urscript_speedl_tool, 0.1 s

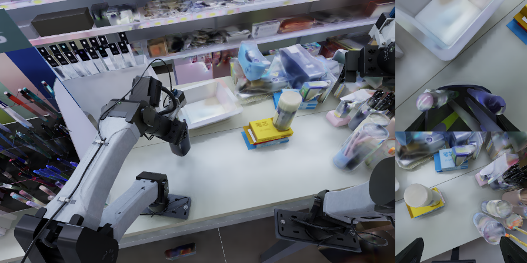R 372 315 388, 10 87 48, 98 0 -20, 92. L -111 476 395, 27 84 46, 86 0 -50, 64. Camera 630, -7 77 63, 100 9 0

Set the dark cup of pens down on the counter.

speedl(in_tool([-0.007, -0.059, 0.055, 0.07, -0.06, -0.08]), a=5) # right
rq_move(0) # right
speedl(in_tool([-0.028, -0.113, 0.001, 0.12, 0.02, -0.14]), a=5) # left
rq_move(117) # left
